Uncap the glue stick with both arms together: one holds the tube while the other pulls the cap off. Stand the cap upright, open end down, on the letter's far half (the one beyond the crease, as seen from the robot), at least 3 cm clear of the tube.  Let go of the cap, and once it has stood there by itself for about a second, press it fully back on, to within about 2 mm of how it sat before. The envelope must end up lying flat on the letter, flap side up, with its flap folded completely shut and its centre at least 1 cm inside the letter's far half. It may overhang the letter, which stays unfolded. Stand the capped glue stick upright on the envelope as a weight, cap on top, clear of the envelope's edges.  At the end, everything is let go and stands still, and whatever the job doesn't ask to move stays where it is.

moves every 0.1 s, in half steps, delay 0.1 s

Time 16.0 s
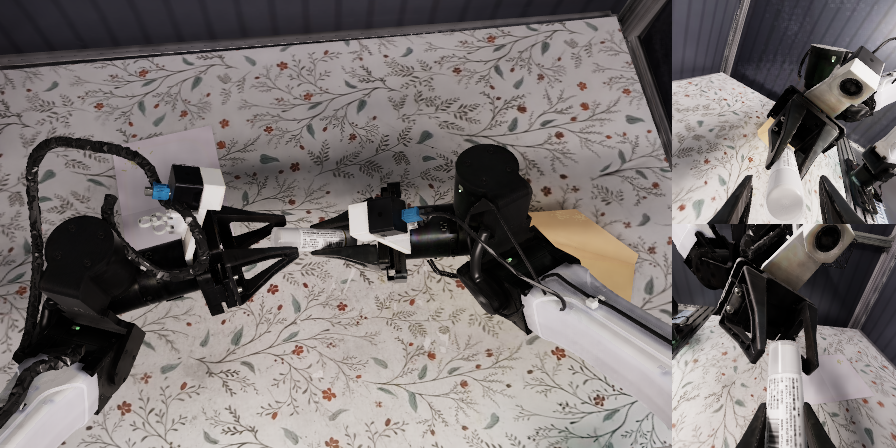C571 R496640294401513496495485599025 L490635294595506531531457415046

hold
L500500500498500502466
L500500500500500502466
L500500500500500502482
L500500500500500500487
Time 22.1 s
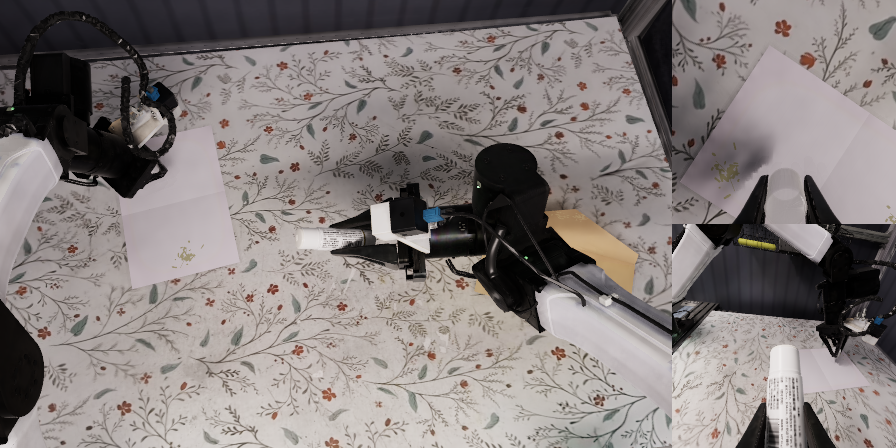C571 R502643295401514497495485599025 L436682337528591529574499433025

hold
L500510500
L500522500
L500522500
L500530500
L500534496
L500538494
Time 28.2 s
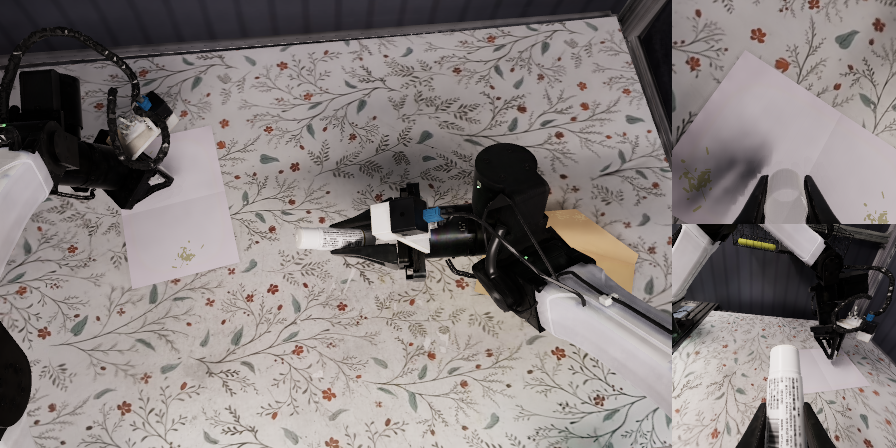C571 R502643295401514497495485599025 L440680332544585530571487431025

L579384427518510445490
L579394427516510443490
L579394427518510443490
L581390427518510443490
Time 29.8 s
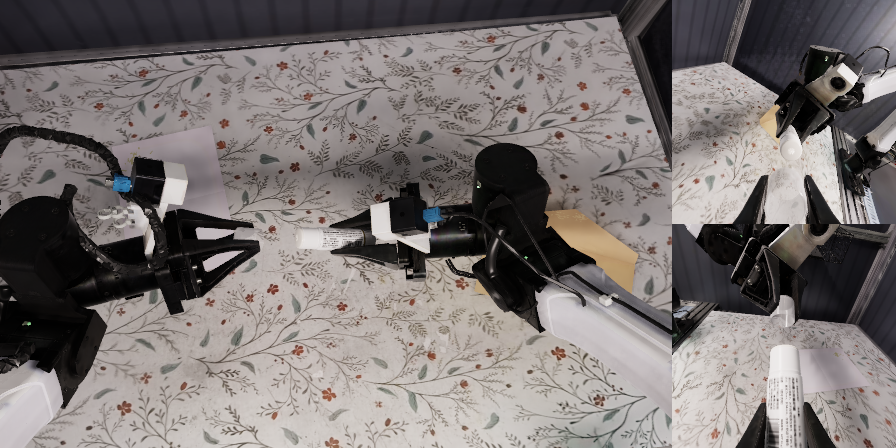C571 R502643295401514497495485599025 L481634293595510529530453417025

L520496501508494497490
L520506501506494498490
L516512505504494498490
L516512505502492498490
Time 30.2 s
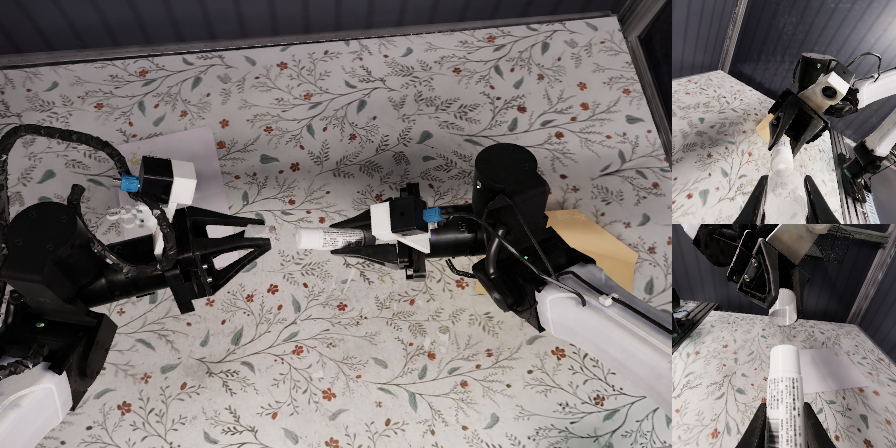C571 R502643295401514497495485599025 L484632293596508528529455415025

L516512505502492498490
L514510503504494500490
L508506503504494500490
L502506502504494500490
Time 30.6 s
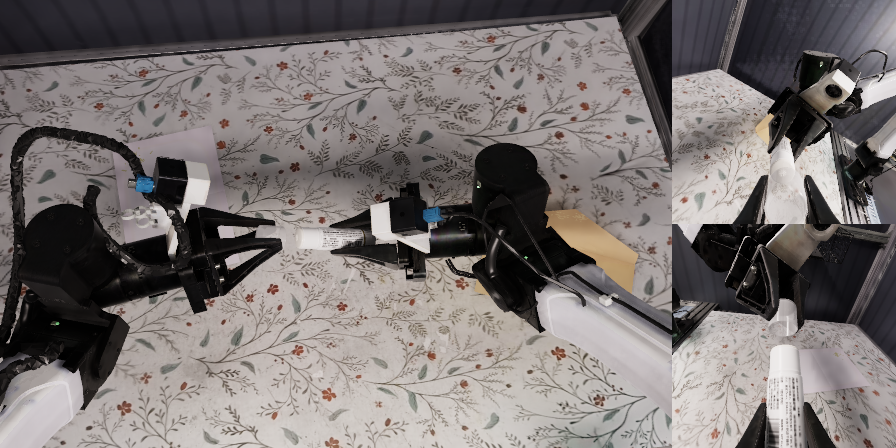C571 R502643295401514497495485599025 L487633293596508528529455416025

L500504502504494500490
L500502502504494500490
L500502502504494500490
L500502502504494500490
L500502500504496498490
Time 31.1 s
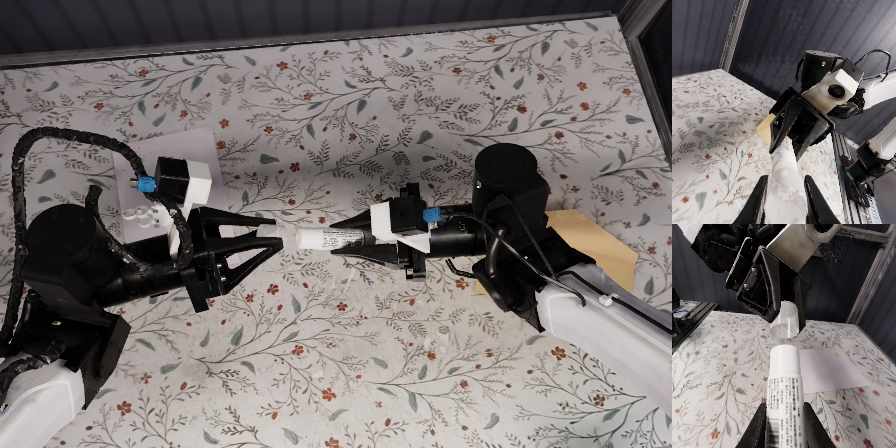C571 R502643295401514497495485599025 L487634294595508529529455416025

hold
hold
L500496500
hold
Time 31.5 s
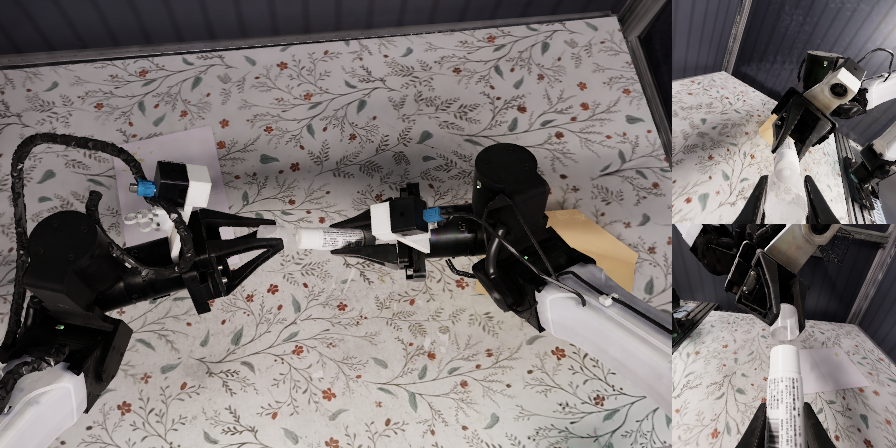C571 R502643295401514497495485599025 L487634294595507531531456416025

hold
hold
hold
L508504501
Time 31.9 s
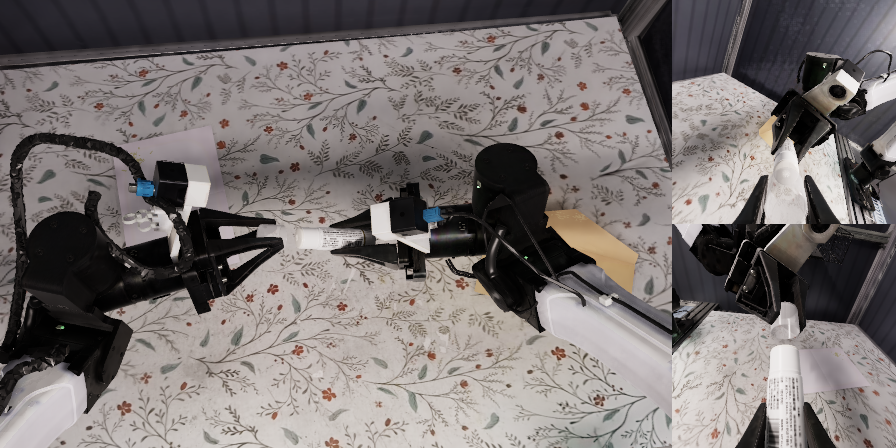C571 R502643295401514497495485599025 L487634294595507531531456415025

L518508503
L522510504500502498490
L522512507
L517510509
L516508507
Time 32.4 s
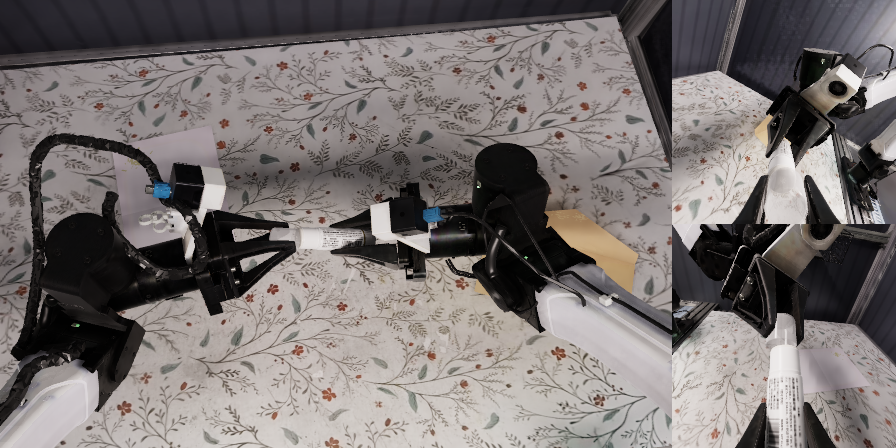C571 R502643295401514497495485599025 L491635294595506529529456415025

L514506507
L516506505
L516508503
L516506503
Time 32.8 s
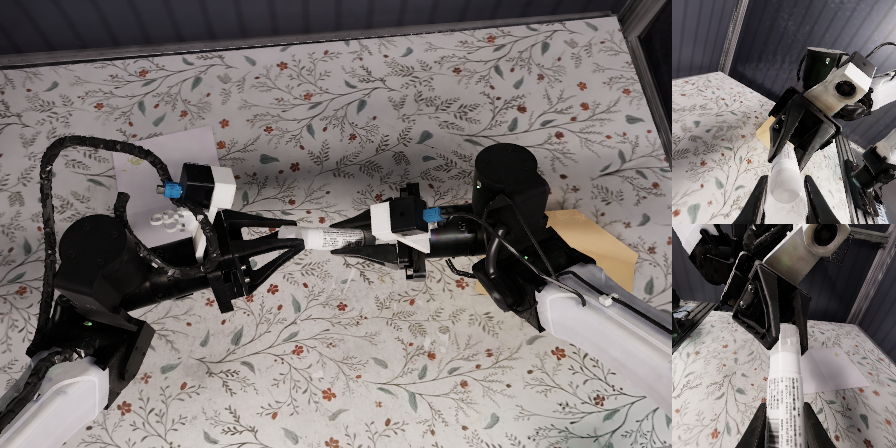C571 R502643295401514497495485599025 L493636295595506530530456415025

L510504503
L506502502
hold
hold
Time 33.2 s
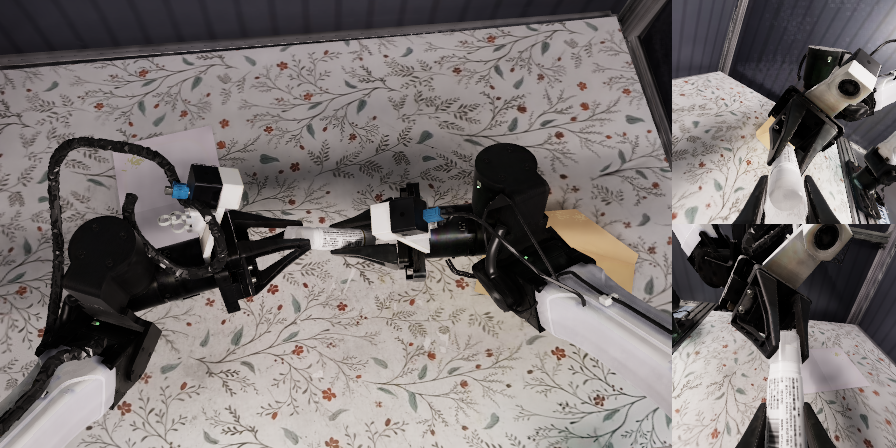C571 R502643295401514497495485599025 L494637295595506531530456415025

hold
hold
hold
hold
hold
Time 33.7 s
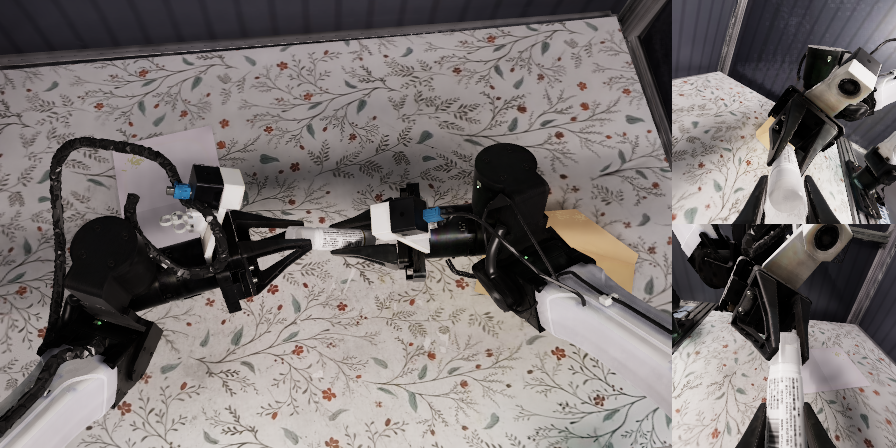C571 R502643295401514497495485599025 L494637295595506530530456415025

R491484491506494504490 L515516493494504502490
R481468481514488507490 L527532486488508503490
R474452472519484511490 L536546476482512505490
R465436461525478516490 L542558467476516506490
R455418453531470520490 L551570457469520508490
